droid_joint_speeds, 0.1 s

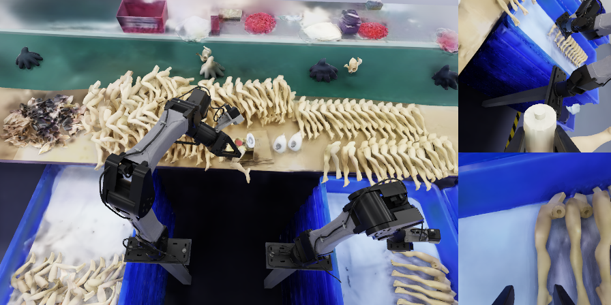R joints -73 103 30 30 19 19, 61 -607 -4, -11 -75 -65, -98 18 -4, 35. L joints -21 93 82 -67 58 24, 250 -13 225, -20 -82 -54, -69 -27 67, 23. Camera -192 -5 951, 52 1 -85, 4 -100 1

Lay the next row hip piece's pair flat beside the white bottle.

[-0.02, 0.11, 0.03, 0.04, 0.04, -0.03, 0.61, 0.00, 0.00, 0.00, 0.00, 0.00, 0.00, 1.00]
